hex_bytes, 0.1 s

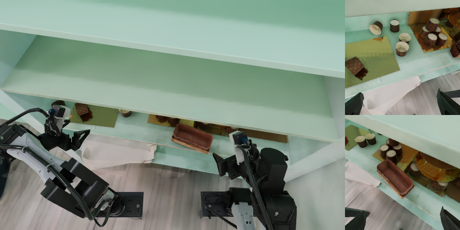R 195 669 233, -33 56 76, 92 0 40, 92. L -338 697 328, 44 56 70, 87 -10 -48, 92. Camera 917, 1 88 48, 100 -2 0

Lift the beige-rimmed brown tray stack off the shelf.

7BC7EE83C8438067DC0007ED8488337D080182B000
